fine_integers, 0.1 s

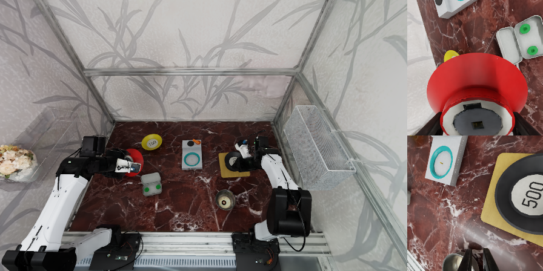R 315 -233 129, 26 54 -80, 31 -83 -46, 15. L 275 268 237, 53 -18 -83, -82 16 -55, 72. Camera -107 -85 905, 63 1 -78, 1 -100 -1
31489,-23347,12945,-25398,-3181,-4633,1451,27498,26796,23721,-17144,21395,-7081,7172

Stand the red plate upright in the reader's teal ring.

31188,-21545,13458,-24074,-4630,-4467,1469,30161,23256,24181,-15987,20669,-8397,6134
